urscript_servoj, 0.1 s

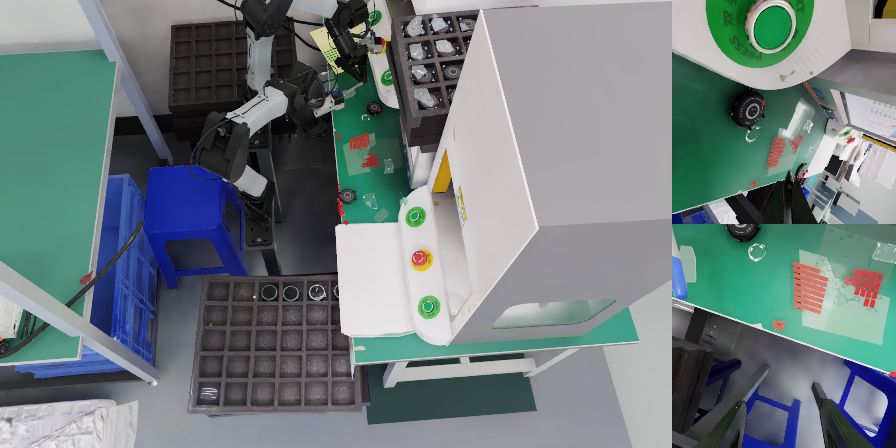R joints 57 70 47 -43 13 35, 182 48 109, 40 20 -89, 34 -94 -6, 53. L joints 33 100 64 -53 51 -9, 325 212 105, 42 -64 -64, 45 -46 76, 7. Camera 152 -873 1353, 4 44 -90, 100 -8 0
servoj([0.9913, 1.2215, 0.8130, -0.7514, 0.2218, 0.6135]) # right
rq_move(110) # right
servoj([0.5704, 1.7434, 1.1158, -0.9214, 0.8820, -0.1499]) # left
rq_move(236) # left

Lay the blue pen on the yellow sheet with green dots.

servoj([0.9290, 1.1127, 0.7546, -0.8158, 0.1893, 0.6523]) # right
rq_move(109) # right
servoj([0.6533, 1.7773, 1.2010, -0.9850, 0.7817, -0.1231]) # left
rq_move(255) # left
